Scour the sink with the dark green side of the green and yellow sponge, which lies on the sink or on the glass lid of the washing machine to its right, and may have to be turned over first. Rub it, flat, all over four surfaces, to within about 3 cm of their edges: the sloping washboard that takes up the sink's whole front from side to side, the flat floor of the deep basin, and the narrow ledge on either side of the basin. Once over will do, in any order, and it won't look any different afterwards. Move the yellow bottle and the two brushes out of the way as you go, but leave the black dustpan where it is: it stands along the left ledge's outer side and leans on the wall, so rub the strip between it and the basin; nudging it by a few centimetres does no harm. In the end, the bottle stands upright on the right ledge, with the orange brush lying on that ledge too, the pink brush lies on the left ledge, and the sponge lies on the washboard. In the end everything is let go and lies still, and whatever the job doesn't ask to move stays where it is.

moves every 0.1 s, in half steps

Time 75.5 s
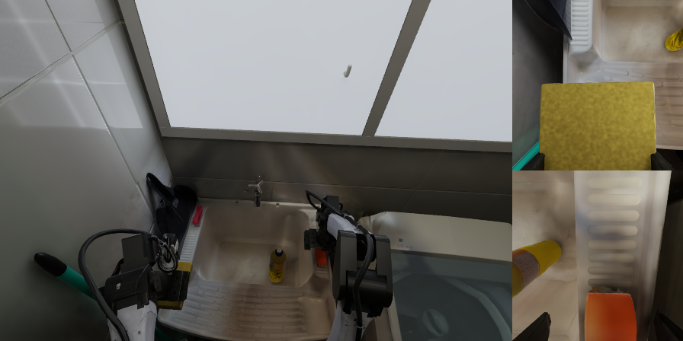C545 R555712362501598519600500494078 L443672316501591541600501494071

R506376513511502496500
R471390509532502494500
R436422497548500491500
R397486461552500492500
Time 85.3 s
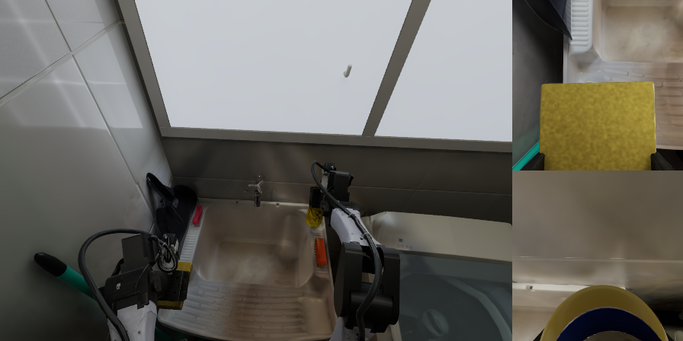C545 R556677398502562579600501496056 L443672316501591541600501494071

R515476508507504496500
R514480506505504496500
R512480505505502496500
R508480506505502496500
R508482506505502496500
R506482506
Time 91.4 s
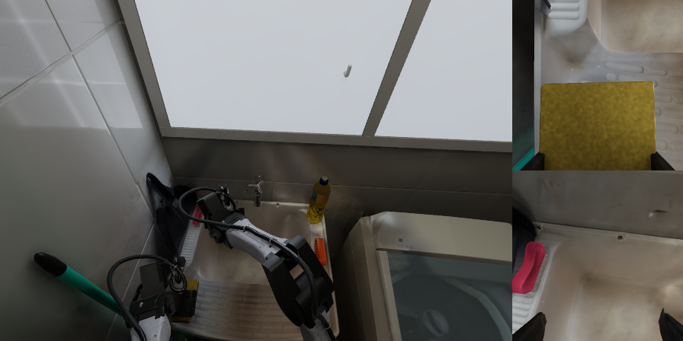C545 R468688382494568573600500508085 L443702316502591542600501494071

R361500557507502517500
R367500555505500515500
R387500547507500515500
R406498541507500515500
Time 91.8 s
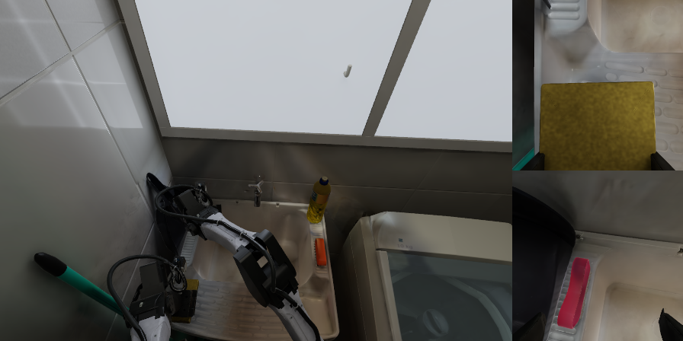C545 R449695391490568572599503511085 L443702316502591542600501494071

R438508530506502513500
R458516526507502510500
R474502517507502510500
R478482511507502510500
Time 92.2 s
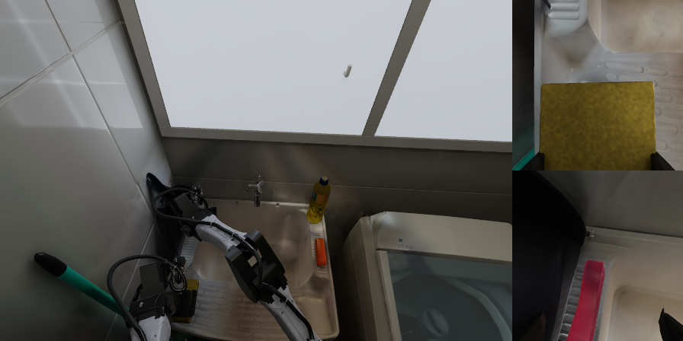C545 R445703393490569572599503511085 L443702316502591542600501494071

R482462508507502510500
R482458508507502510500
R482458508507502510500
R482458508507502510500
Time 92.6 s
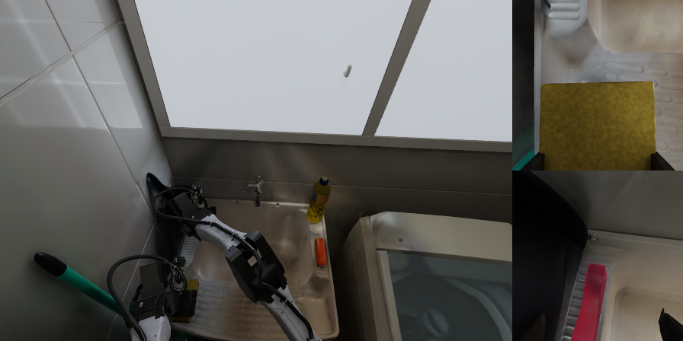C545 R444702394489568573599505510085 L443702316502591542600501494071

R485468505507502508500
R490478501504502505500
R491484499
R496486499
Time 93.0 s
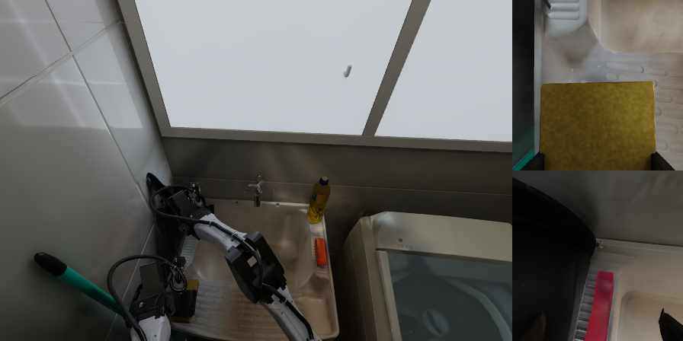C545 R442699395487566574599508510085 L443702316502591542600501494071

R502494499
R504498501
R504498501
R504498501
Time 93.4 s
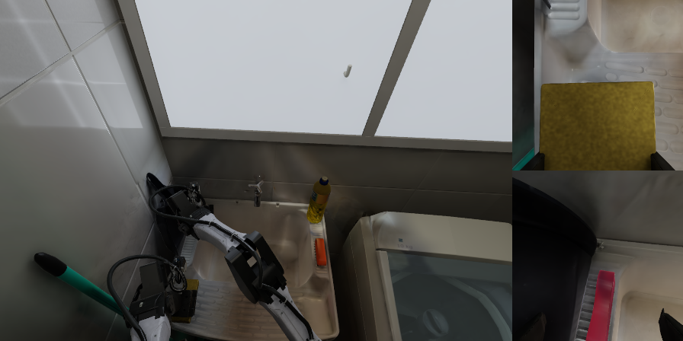C545 R442699394488566574599508510085 L443702316502591542600501494071

R503496501
R503496501
hold
R501496502
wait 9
R506516506501496502495
R511532513503494501495
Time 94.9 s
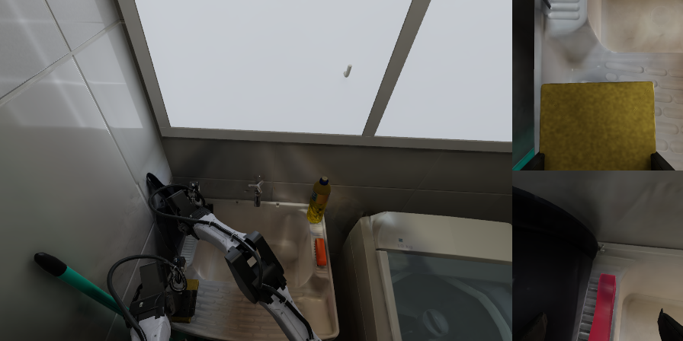C545 R441698396486564576599510510082 L443702316502591542600501494071

R507554510499492498490
R511572507494492494490
R506578506492494494490
R505594503489494491490
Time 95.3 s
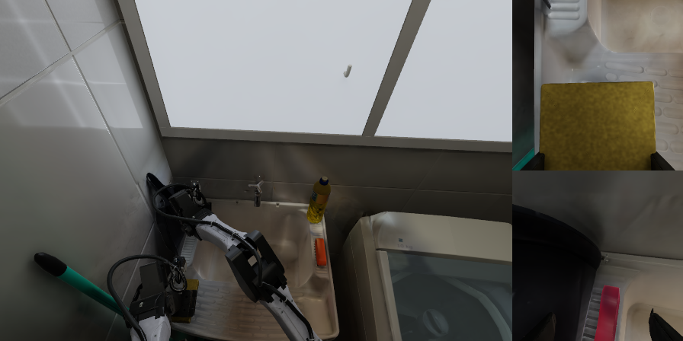C545 R441700398484562577599511512067 L443702316502591542600501494071

R499600503489496491490
R491588505492496494490
R491560505495496497490
R495540504497496499490
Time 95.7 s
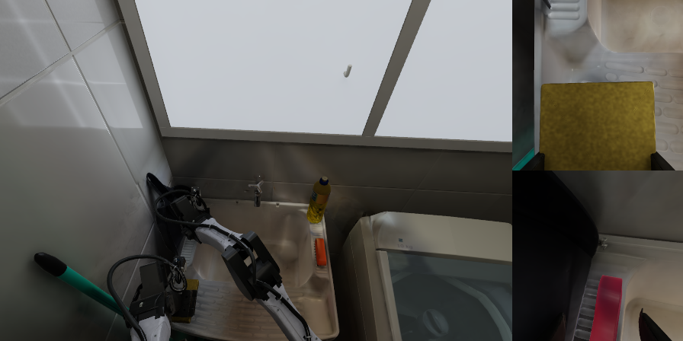C545 R440708398485564575599509512052 L443702316502591542600501494071

R496532501497496499493
R498532501
R499534498495496497500
R499534498495496497500
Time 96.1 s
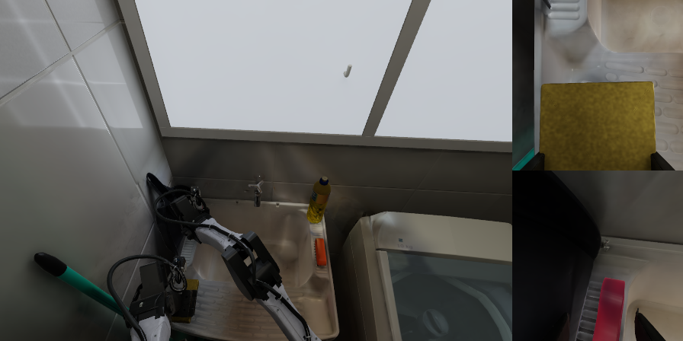C545 R440709399485564575599509512048 L443702316502591542600501494071

R501532497495498497500
R502524499
R503512501
hold
